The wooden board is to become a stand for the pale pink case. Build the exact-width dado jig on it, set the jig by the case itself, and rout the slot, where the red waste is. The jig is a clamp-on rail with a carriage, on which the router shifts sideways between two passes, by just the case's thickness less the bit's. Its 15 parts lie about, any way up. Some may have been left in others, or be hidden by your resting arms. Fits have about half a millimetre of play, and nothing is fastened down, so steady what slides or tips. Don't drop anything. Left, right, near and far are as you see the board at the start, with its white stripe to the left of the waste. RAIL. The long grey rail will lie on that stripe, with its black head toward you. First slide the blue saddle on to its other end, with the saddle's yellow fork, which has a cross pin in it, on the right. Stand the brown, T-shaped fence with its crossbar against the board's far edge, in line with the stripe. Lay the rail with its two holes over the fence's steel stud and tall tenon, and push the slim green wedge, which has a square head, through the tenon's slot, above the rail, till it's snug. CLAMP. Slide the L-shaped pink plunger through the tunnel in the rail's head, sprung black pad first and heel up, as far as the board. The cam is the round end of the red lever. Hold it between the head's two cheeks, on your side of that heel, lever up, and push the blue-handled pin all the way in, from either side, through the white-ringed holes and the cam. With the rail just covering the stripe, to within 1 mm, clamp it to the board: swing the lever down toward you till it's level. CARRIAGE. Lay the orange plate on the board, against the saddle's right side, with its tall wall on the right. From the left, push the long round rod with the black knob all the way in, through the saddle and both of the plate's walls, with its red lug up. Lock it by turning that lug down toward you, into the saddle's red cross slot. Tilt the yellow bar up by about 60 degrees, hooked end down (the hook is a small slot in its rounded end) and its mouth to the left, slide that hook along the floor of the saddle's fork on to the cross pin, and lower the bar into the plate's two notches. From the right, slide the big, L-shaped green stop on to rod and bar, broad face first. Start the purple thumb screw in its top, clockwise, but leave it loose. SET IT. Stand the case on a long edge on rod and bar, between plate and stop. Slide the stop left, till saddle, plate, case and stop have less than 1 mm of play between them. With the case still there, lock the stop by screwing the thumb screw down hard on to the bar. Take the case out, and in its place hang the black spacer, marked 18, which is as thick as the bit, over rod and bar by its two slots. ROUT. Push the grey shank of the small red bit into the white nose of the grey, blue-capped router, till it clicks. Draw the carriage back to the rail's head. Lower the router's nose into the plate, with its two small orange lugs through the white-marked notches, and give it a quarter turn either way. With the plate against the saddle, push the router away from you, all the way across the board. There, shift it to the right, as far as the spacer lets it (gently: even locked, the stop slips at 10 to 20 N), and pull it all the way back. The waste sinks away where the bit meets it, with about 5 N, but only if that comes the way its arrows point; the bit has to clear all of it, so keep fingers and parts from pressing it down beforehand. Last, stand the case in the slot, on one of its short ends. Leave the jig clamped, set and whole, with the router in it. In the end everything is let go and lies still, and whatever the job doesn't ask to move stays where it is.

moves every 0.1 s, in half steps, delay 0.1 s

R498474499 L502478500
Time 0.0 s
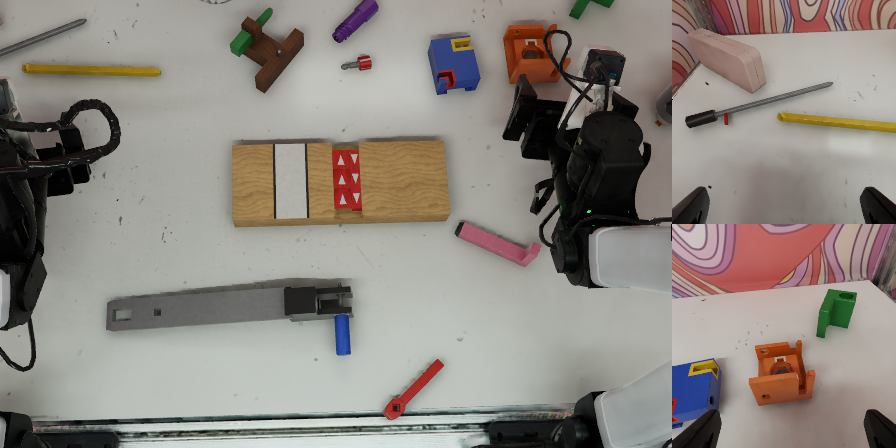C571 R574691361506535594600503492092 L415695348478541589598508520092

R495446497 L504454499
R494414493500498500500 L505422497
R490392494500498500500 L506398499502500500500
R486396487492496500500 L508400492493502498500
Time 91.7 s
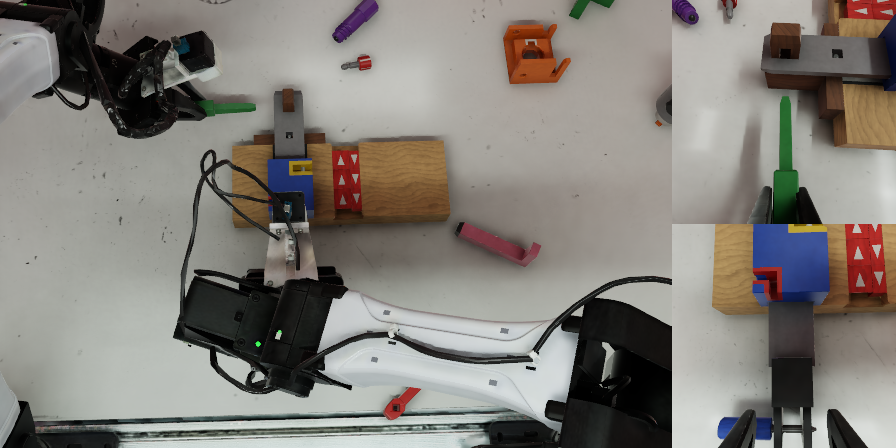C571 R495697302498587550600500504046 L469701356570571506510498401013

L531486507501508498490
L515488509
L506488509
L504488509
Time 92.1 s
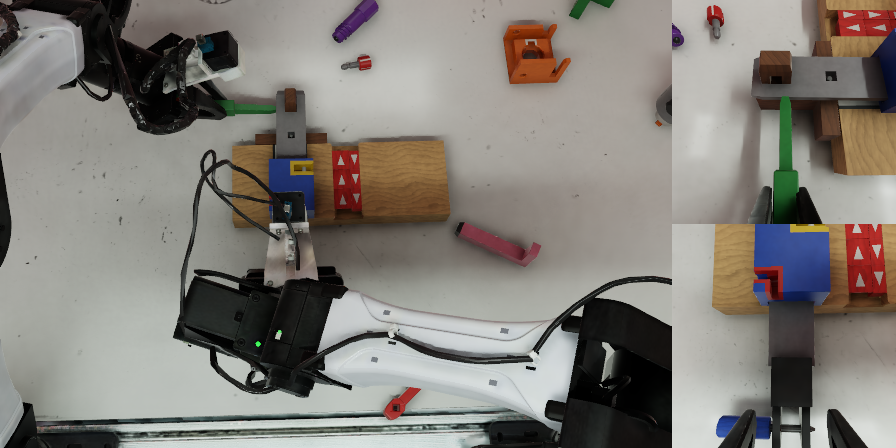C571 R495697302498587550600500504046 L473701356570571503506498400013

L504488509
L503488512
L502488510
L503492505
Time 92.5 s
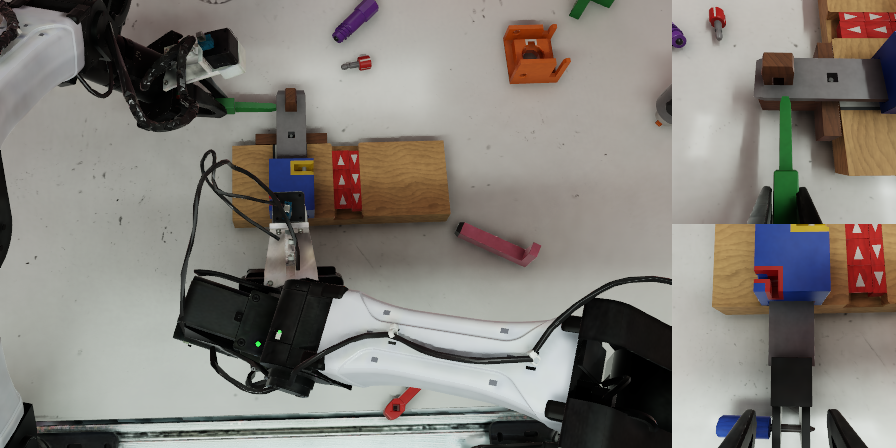C571 R495697302498587550600500504046 L473700356570571503506498400014

L504494501
L502496501
L502496501
hold
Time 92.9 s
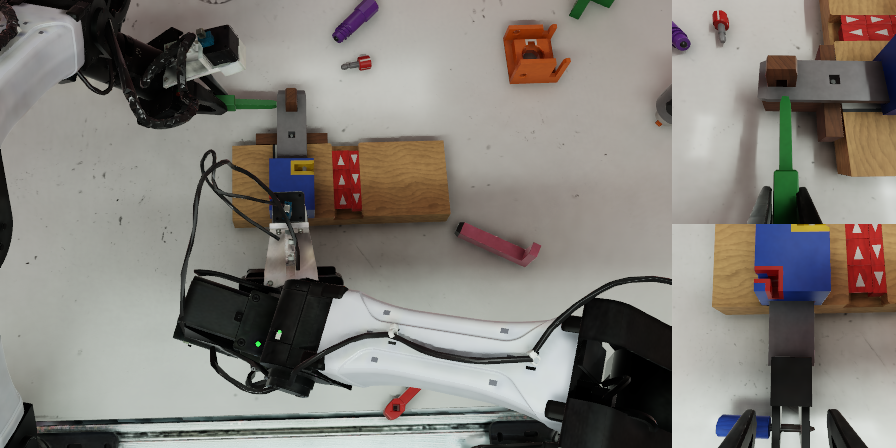C571 R495697302498587550600500504046 L474700357570571503506498400014

hold
hold
hold
hold
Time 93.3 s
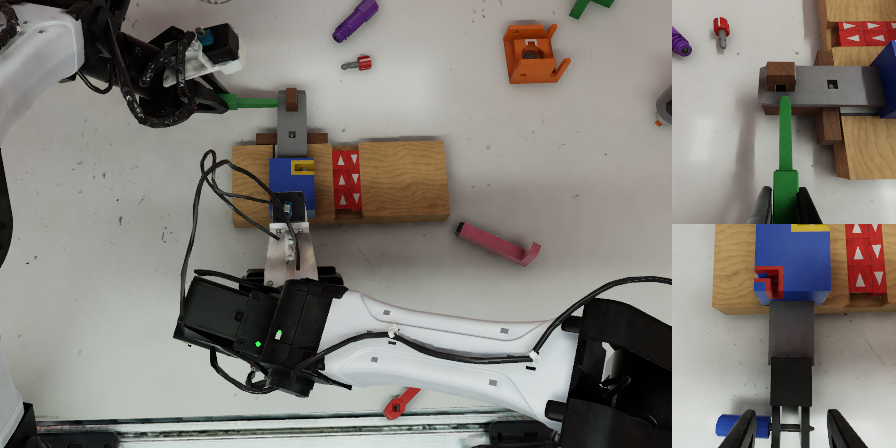C571 R495697302498587550600500504046 L474699357571570503505499400014

hold
L502504501
L505504503
L510504506502500501490
L513504509
L510502508
L506502507
L501502506
L499502506
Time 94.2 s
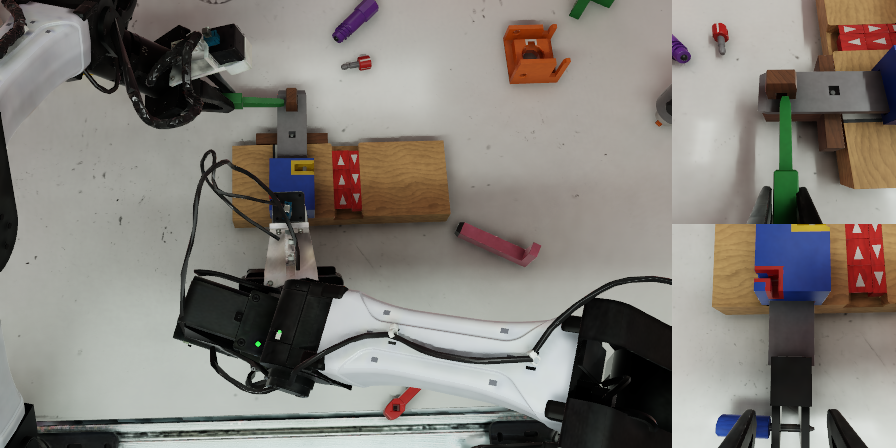C571 R495697302498587550600500504046 L476699357571570503504500400014

L499502504
L499504504
L499504504
L499504502
L498504500
hold
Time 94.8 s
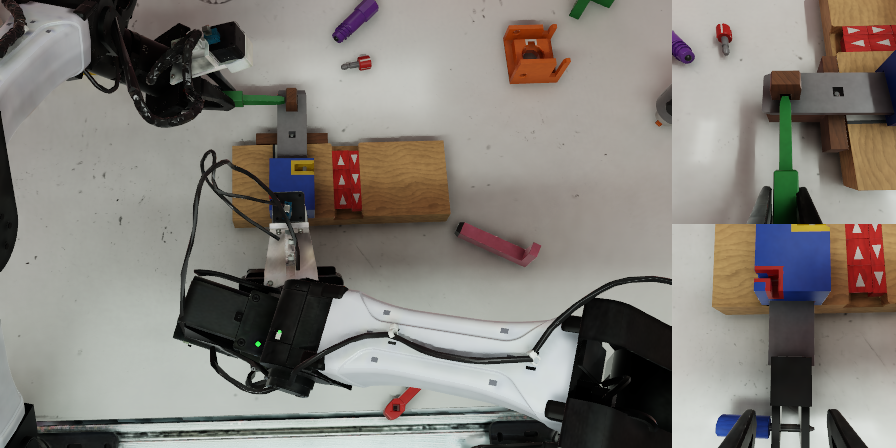C571 R495697302498587550600500504046 L476699358571570503505500400014

hold
hold
hold
hold
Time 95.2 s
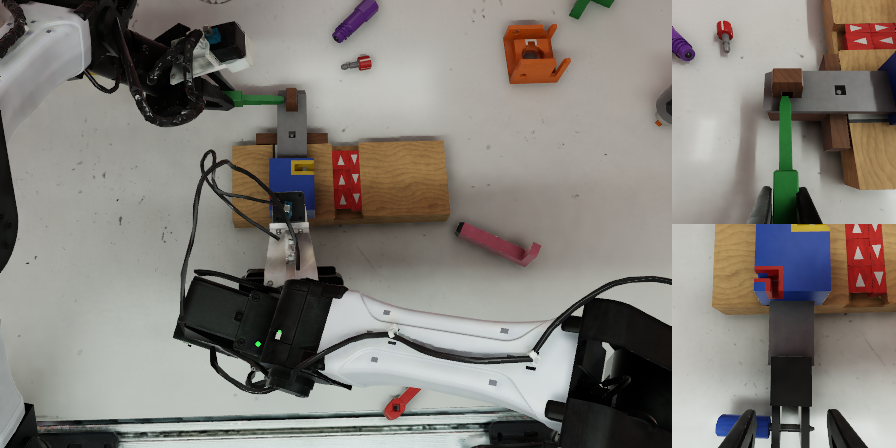C571 R495697302498587550600500504046 L476700358571570504505500400014

L501502498500502502490
L501504498
hold
hold
hold
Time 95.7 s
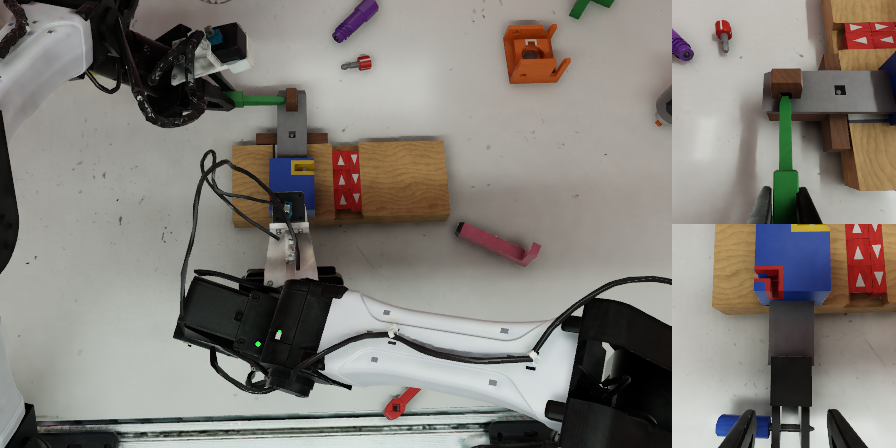C571 R495697302498587550600500504046 L476700358571571504505500400014

hold
hold
L500504498499502502490
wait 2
L497504497
L497504497
L497502497
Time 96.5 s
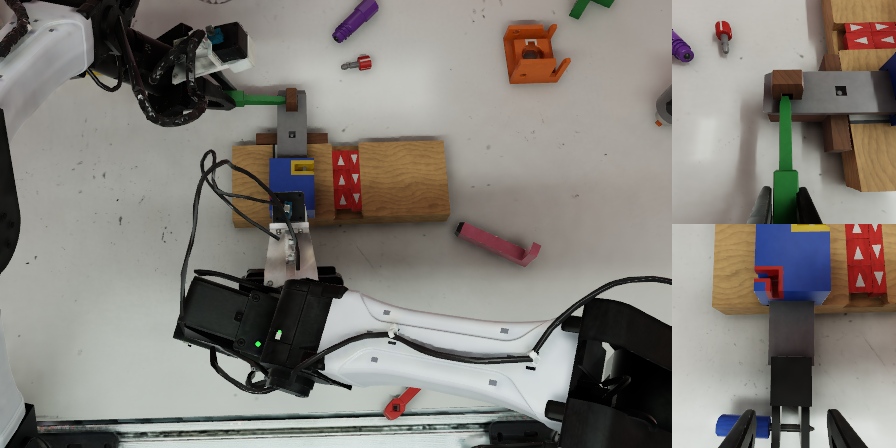C571 R495697302498587550600500504046 L476700358570571503504500400014

L498502499
hold
hold
hold
